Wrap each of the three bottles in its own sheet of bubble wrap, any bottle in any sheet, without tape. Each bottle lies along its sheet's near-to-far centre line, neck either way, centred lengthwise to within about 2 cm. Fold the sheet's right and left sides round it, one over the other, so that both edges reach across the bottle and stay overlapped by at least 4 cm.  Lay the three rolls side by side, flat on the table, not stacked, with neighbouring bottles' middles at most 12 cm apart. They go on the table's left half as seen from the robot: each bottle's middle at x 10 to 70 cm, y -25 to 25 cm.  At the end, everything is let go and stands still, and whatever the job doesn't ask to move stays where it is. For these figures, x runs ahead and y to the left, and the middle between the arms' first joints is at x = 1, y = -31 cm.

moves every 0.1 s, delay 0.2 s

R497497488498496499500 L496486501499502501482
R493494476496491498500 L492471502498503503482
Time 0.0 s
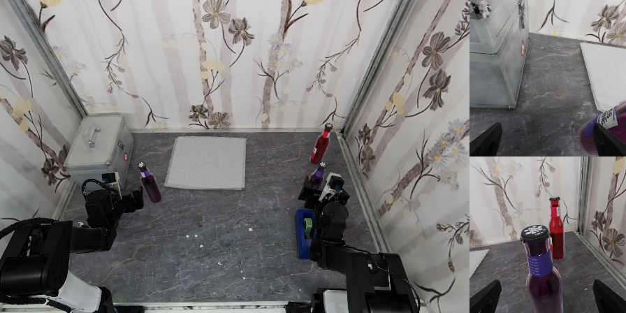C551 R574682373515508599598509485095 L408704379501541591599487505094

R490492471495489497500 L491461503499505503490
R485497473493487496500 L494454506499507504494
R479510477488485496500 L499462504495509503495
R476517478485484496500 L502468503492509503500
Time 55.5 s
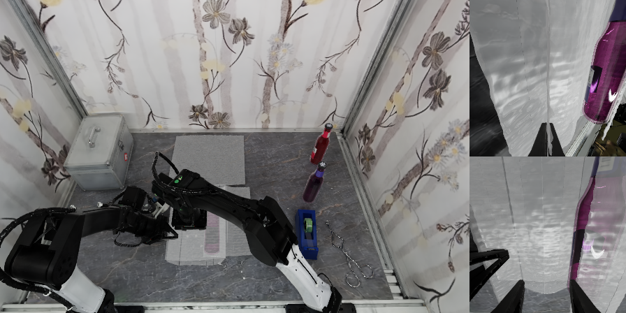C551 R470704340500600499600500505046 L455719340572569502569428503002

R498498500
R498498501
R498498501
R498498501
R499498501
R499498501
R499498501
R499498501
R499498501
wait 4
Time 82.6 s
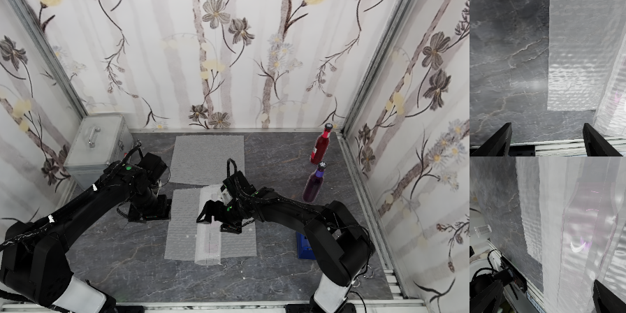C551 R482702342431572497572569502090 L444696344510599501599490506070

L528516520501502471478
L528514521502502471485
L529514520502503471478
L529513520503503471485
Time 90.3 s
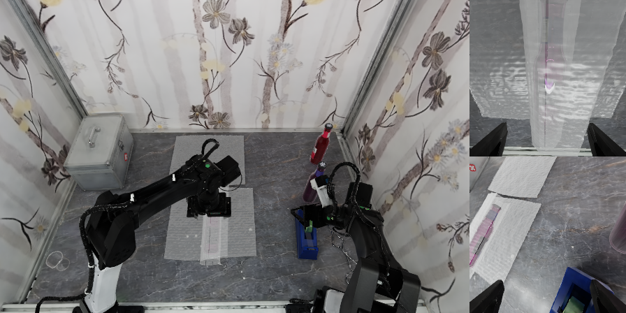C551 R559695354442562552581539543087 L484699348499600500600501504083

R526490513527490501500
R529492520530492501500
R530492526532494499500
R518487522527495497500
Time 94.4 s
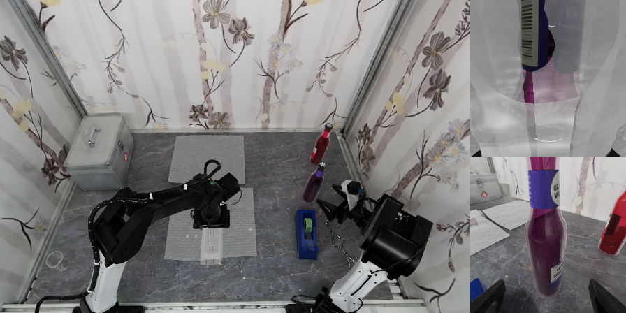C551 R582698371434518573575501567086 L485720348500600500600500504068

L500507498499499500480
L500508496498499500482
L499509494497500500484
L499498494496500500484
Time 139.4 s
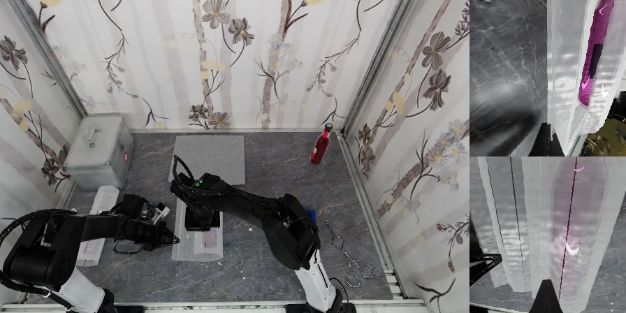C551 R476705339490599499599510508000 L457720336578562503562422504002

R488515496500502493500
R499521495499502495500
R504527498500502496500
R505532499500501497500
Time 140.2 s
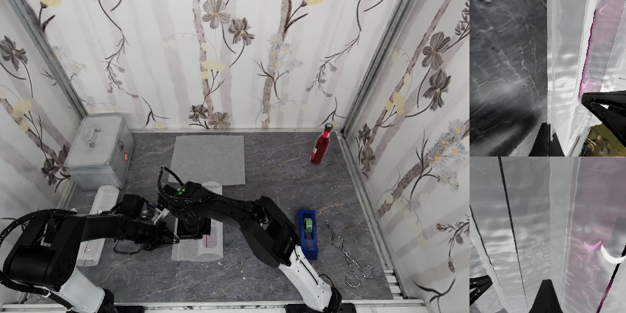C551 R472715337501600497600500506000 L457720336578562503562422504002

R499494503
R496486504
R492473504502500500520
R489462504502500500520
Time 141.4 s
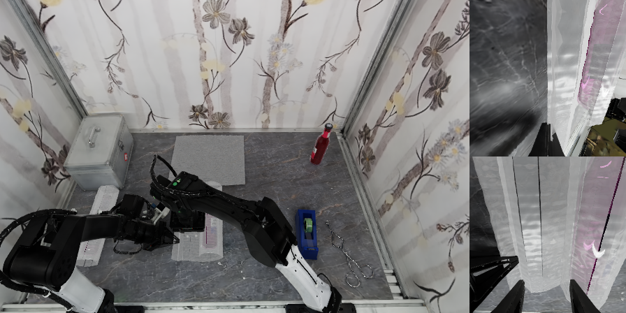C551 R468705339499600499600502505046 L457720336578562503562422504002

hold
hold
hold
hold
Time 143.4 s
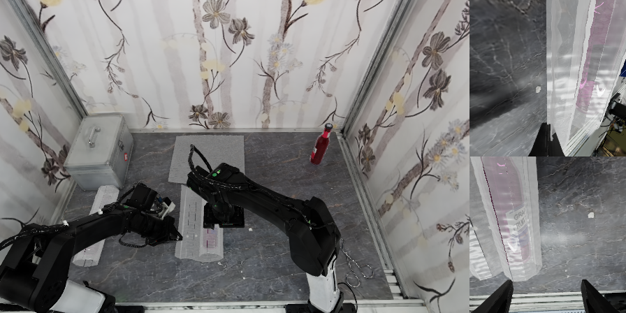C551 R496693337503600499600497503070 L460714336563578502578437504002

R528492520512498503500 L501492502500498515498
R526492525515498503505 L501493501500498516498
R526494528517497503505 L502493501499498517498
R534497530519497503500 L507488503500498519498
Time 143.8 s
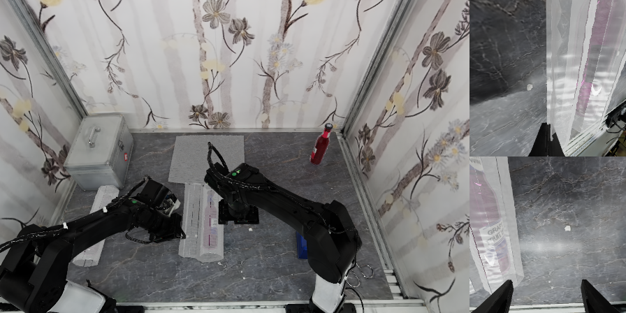C551 R506693342503600508600497502071 L463711336552586501586448504002

R527494527516498503500 L503493502500498515498
R525493530518498503500 L501500502499498517498
R525493533519497503500 L501502502499498519498
R533496534520497503500 L507499504499499521498
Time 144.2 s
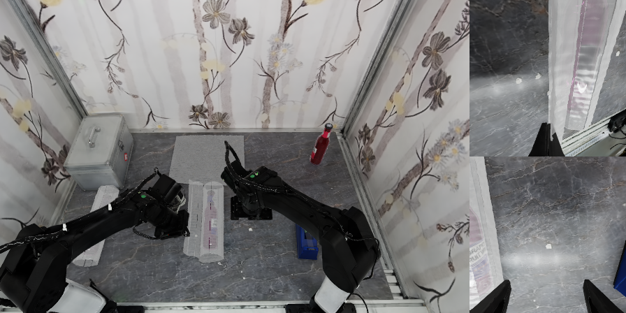C551 R516695349502598520600497502074 L467706336541591501591459504002

R527493529517498503500 L504500503500498516498
R525491531519497503506 L503502503500497517498
R524491533521496503506 L504504503500497518498
R530494535522497502500 L510502504500498520498
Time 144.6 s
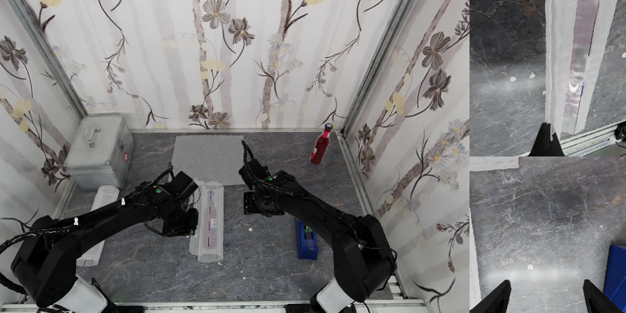C551 R526696356502595532600498501076 L471704336529596500596471503002

R525491530519498502500 L506503504500498516498
R523489532520497502500 L505505504500497515498
R524488534522496502500 L505506503500497516498
R531489536524497502500 L511507504500498516498
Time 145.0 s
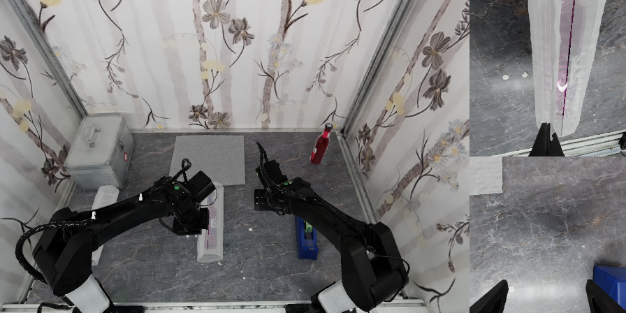C551 R535698362501590544600498501080 L476703336517599500599483503002

R523488531520497502500 L508507503500498513498
R520485533521496503505 L504507503500498511498
R520483535523495503505 L502507502500498509498
R527486536524495503500 L506507503500498509498
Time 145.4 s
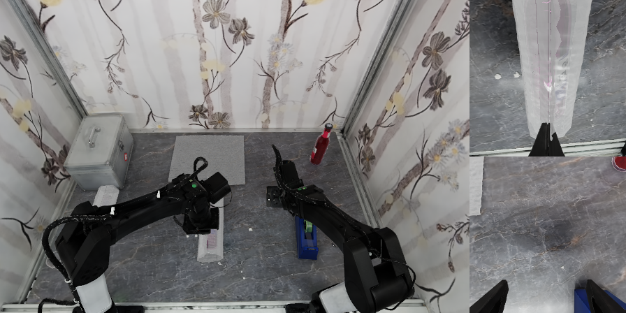C551 R545700370503583555600497499081 L482703337508600500600492503002

R521485529521495503500 L505507503500498507498
R518483532522494503500 L504507503500498506498
R520483535524494502500 L503507503500498506498
R526488537524494502500 L505506503500498505498
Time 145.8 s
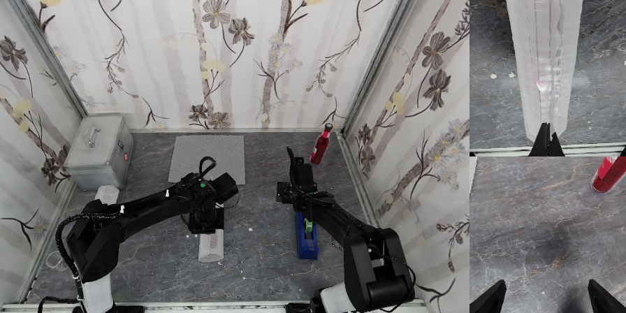C551 R555700377503575566600497498084 L485703337504600499600496503002

R521489529520495501500 L505507503500499505498
R519485530522494501505 L505506503500499504498
R520481532524494500505 L506506503500499504498
R527483535526494500500 L508506503500499504498
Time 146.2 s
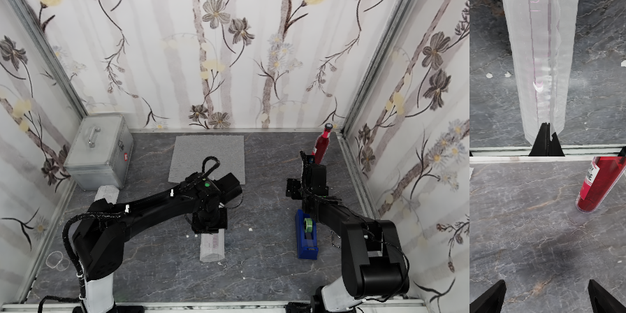C551 R564702384503566575600499498086 L486703337503600499600497504002

R522484527521496500500 L506507503501500504498
R520480527523495499500 L506507503501500504498
R521477529525494499500 L506507503500500504498
R526479531526494499500 L508507502500500504498
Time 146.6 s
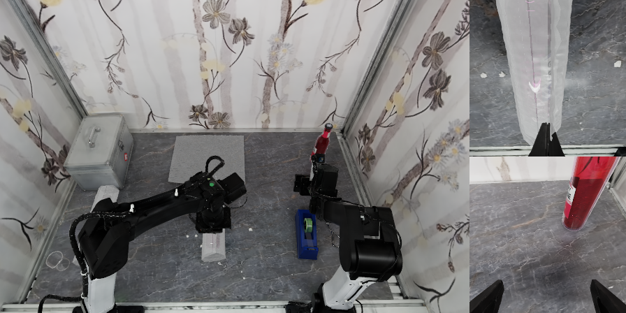C551 R573704392503555583600500497089 L489703337503600499600497505002

R524479525522495499500 L506508502500500504498
R518471525523495498505 L504508502500500504498
R513464526524494497505 L503508502500500504498
R513467524522494497500 L504507502500500504498
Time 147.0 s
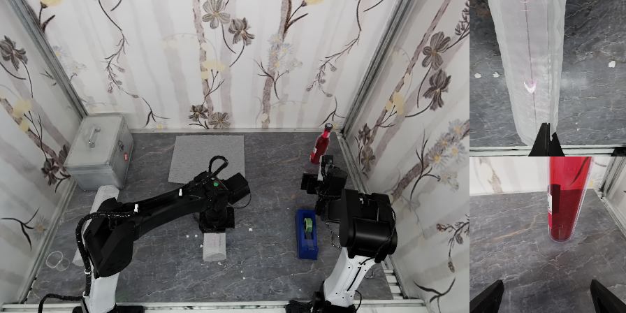C551 R581707398502546589600502497090 L491703338503600499600497505002

R514472518519495497500 L503508502501500504498
R512473514517496497500 L502508502501500504498
R508474512515496496500 L502508502500500504498
R506476510514496497500 L502508502500500504498
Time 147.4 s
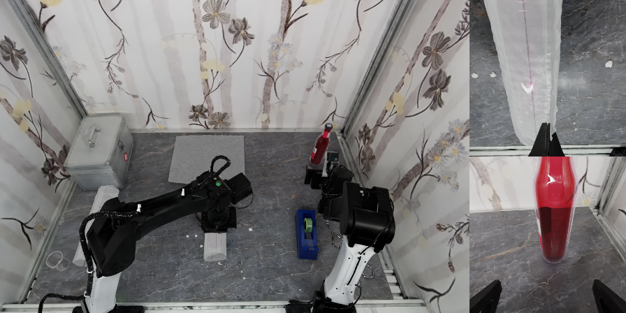C551 R585705404501535594600503498094 L493703338502600499600498505002

R506477509513496497500 L502508502500500504498
R508479508513497497500 L501508502501500504498
R508479508512497497500 L501508502501500504498
R505479506511497497500 L501508502500500503498
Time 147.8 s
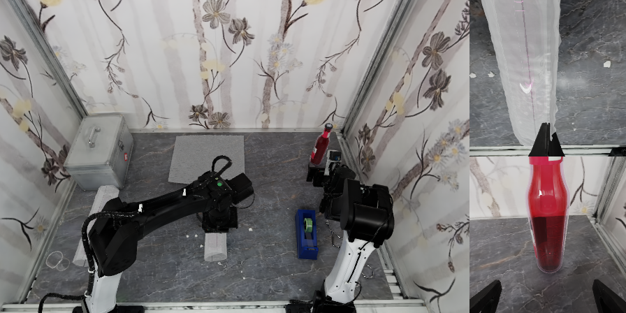C551 R588704407500529596600502499094 L493703338502600499600498505002

R503479504510497497500 L501508502500500504498
R501479503509497498500 L500508502500500504498
R501481502508497498500 L500508503501500504498
R501482502508497498500 L499508502501500504498
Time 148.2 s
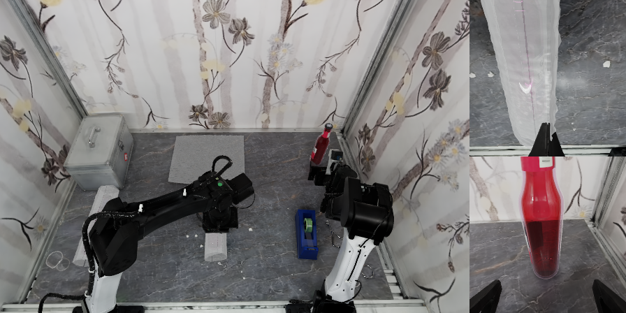C551 R589704409500526597600502499094 L494703338502600499600498505002

R501483502508497498500 L499507502501500503498
R501485501507498498500 L498505502
R500489501505498498500 L499502502
R499493500503499499500 L499500502
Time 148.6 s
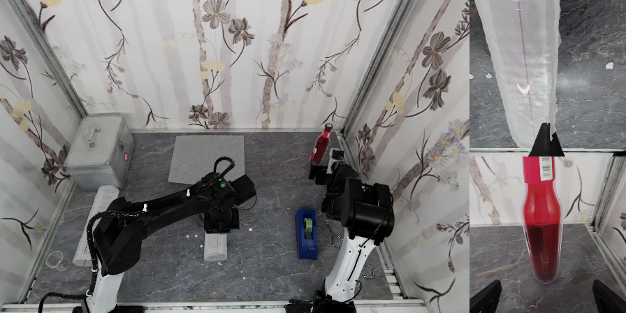C551 R589702409499523597600501501094 L494705338500600499600500505002

R500497500 L499500502
L499500502
hold
R500502499
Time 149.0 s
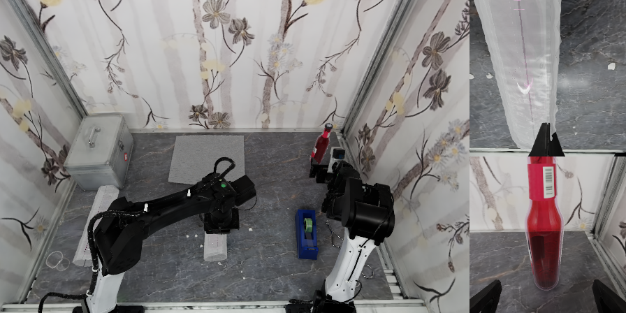C551 R589699409498519598600500502094 L494705338500600499600500505002

R500502499
R500502499
R501502499
R500502499
R500502499
R500502499
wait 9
L501500501500500500522
L502501501500500500522
L508501499499500500539
L513502496497500499523
L523504495496500499512
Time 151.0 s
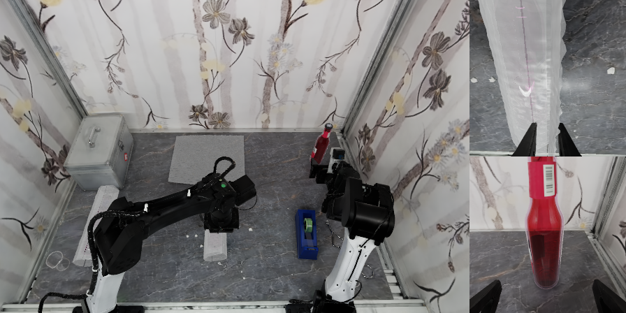C551 R589699409498519598600500502094 L494705339499600502600501505028

L529506492496499500500
L526515491495499500500
L517525489494499501500
L505529489494498501500
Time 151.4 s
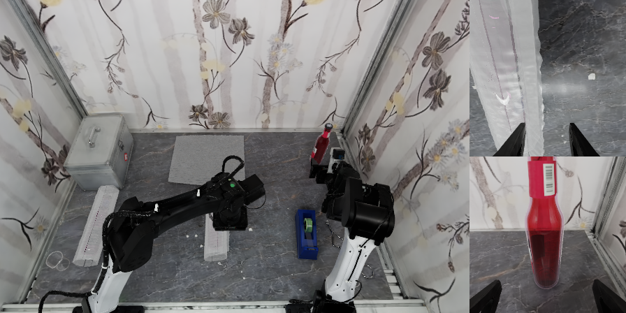C551 R589699409498519598600500502094 L502706341500600505600500504045

L503530491495498500500
L501523491495498500500
L501516492495499500500
L502496493495499500500
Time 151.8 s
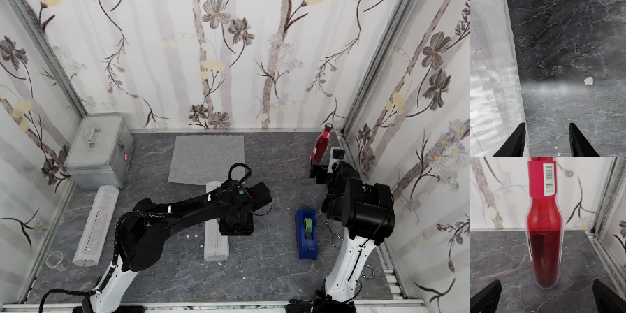C551 R589700409498519598600500502094 L505713340499600504600501504045

L502479492495499500500
L498464492495499500500
L494456491495499501500
L477465487494499502517
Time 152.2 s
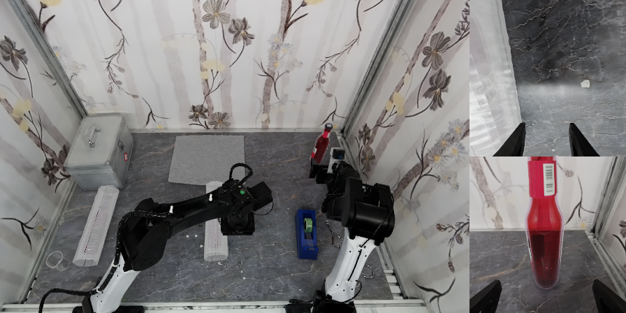C551 R589700409498519598600500502094 L506712341500600505600499504045

L467472485493499503517
L463479485493500502509
L466481489495500500522
L472486490496500499522
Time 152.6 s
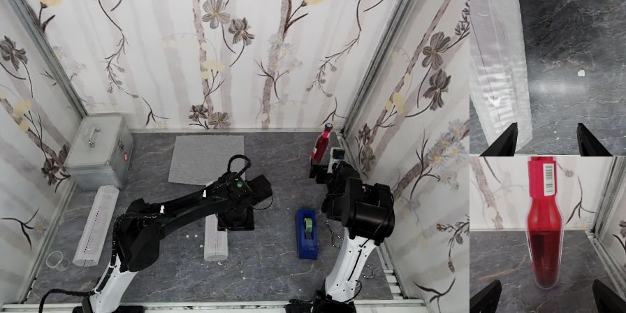C551 R589700409498519598600500502094 L503704340499600504600501505061

L478490490496501498512
L485492491496501497500
L488492493497501497500
L490491493497501497500
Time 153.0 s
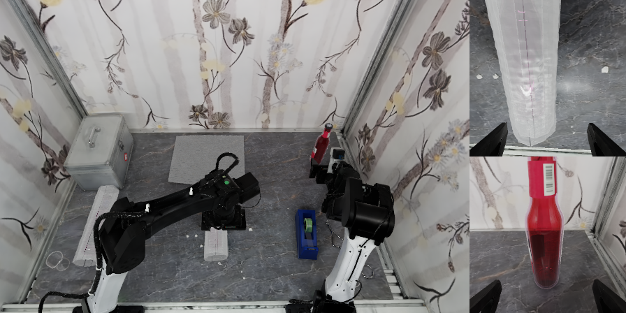C551 R589700409498519598600500502094 L494702339496600502600504505083

L490491493497501496511
L490491493497500496511
L489492493497500496506
L492492493497500496500
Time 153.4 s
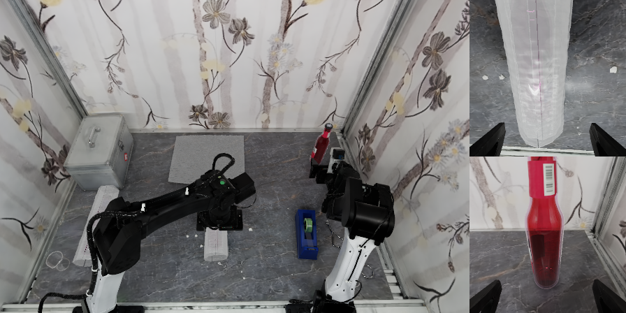C551 R589700409498519598600500502094 L491702339496600502600504505090

L495491492497501497500
L498491492497501497500
L498491492497501497500
L498491492497500497500
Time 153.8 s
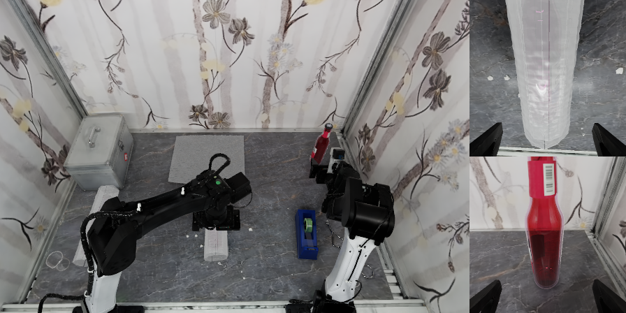C551 R589700409498519598600500502094 L489703339496600502600504505093

L498491492497500497500
L498492493497500497500
L498495493497500498500
L498499494497500499500
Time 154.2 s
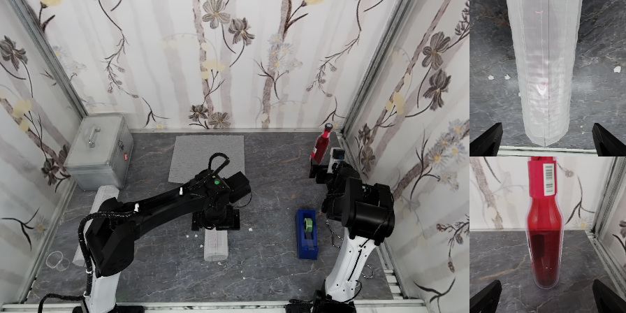C551 R589700409498519598600500502094 L489701339498600502600502505093

L498501496
L499501498
hold
hold
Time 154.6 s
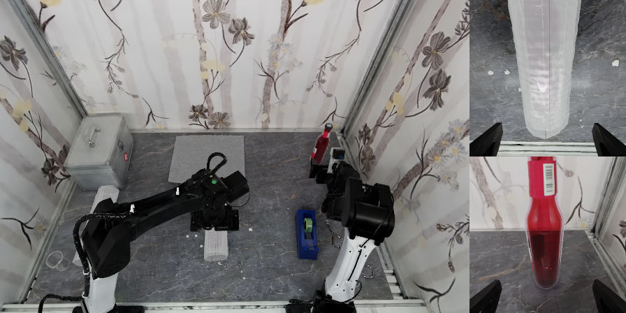C551 R589700409498519598600500502094 L489700337499600500600501505093

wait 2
L500507514
L499513528
L499515530
L502523534
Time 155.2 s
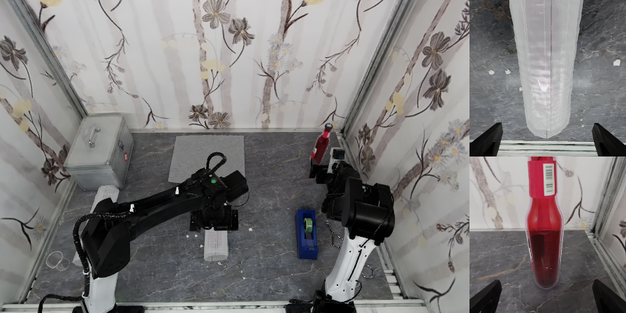C551 R589700409498519598600500502094 L488700339500600500600500505093

L503530532
L506536528
L506541523
L506545514
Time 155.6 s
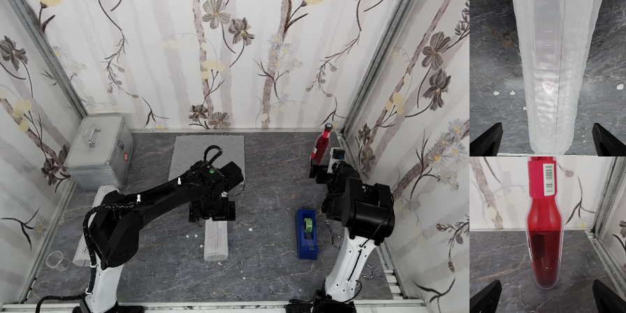C551 R589700409498519598600500502094 L486705348499600499600501506093

L506550507
L505542504
L505531505
L506518506
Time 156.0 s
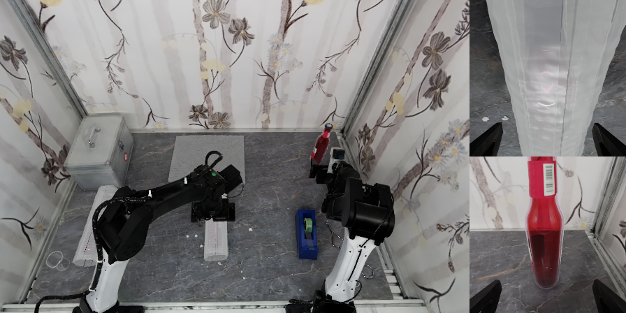C551 R589700409498519598600500502094 L486716351499600499600501505093

L505513505
L503513503500500501482
L501513502499500501482
L501515501499500501472
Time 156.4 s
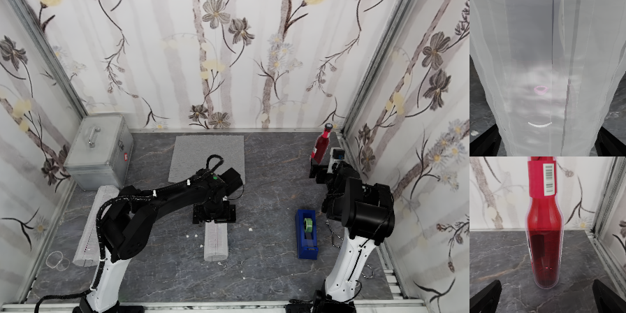C551 R589700409498519598600500502094 L487719352501600500600499505089

L501514501499500501482
L501510501500500501474
L501511500499499501480
L501510499499499501480
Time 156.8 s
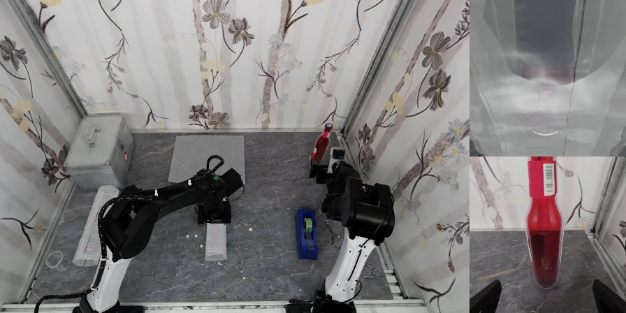C551 R589700409498519598600500502094 L487720352499600500600501505061

L501509499499500501482
L501498499499500500482
L501487499499500500482
L502473499
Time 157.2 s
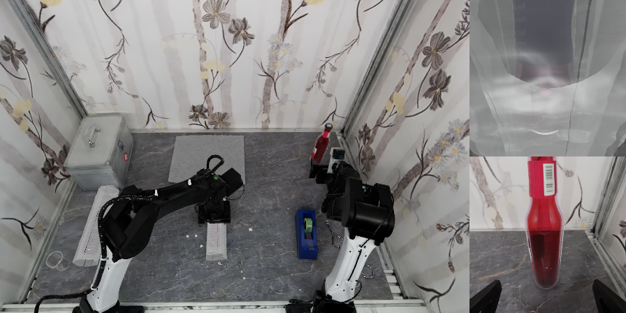C551 R589700409498519598600500502094 L487720352499600500600501505058

L501460499
L501464499499499500485
L502472499500500499486
L501481499500500499486
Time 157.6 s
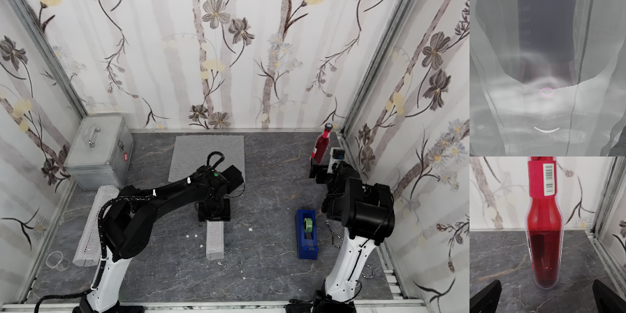C551 R589700409498519598600500502094 L487715352499600499600501505054

L501484499501500499486
L503484501
L504484502502500498490
L505485503502500497490
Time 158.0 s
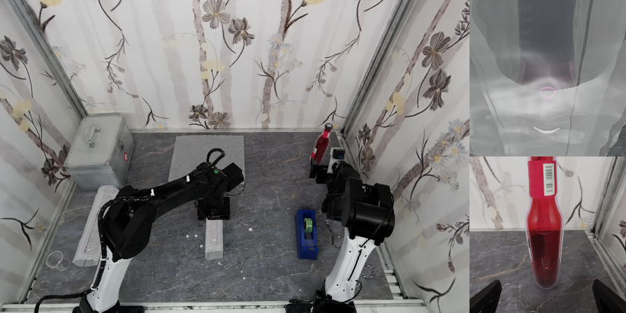C551 R589700409498519598600500502094 L486713352497600498600503505054

L504488502502500497490
L502491501
L501493500
L501493500
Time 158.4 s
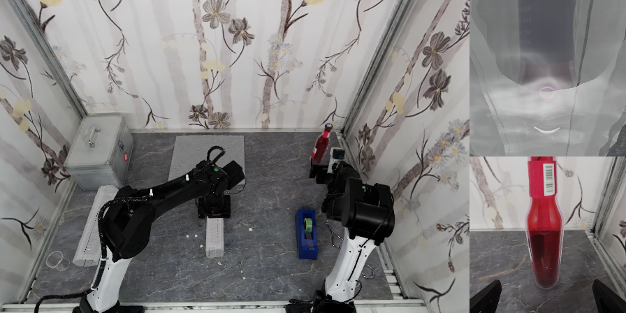C551 R589700409498519598600500502094 L487711352498600498600502505054

L501493500
L501494501
L501496501
hold
hold
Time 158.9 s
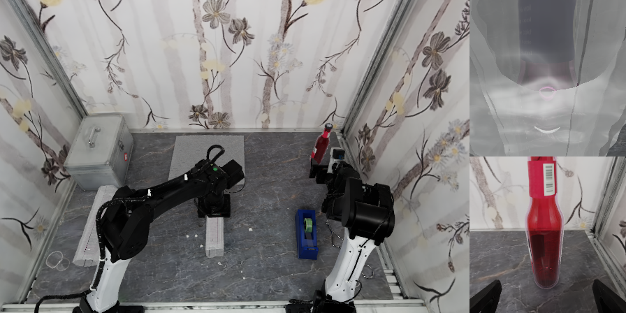C551 R589700409498519598600500502094 L487710353499600499600501505054

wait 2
L485502499
L470502498
L457502497
L465501501
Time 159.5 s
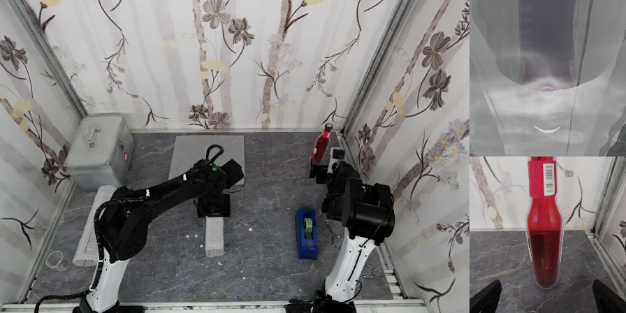C551 R589700409498519598600500502094 L486709352500600499600501505054

L467501503
L467504502502503500490
L459507499501503500490
L467506499
